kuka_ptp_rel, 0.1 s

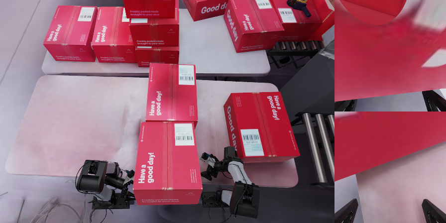R joints -11 78 28 -44 -44 -70, 175 -221 48, 8 70 -71, 86 -41 -30, 94. L joints -6 99 19 -61 72 105, 47 143 83, -34 -92 -19, -79 16 59, 94. Camera -17 0 1248, 42 -1 -91, -1 -100 1

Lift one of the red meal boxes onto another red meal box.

R: PTP_REL {A1 -0.27, A2 1.76, A3 -0.92, A4 0.62, A5 -1.79, A6 -2.49}
R: GRIP(94.6)
L: GRIP(94.6)
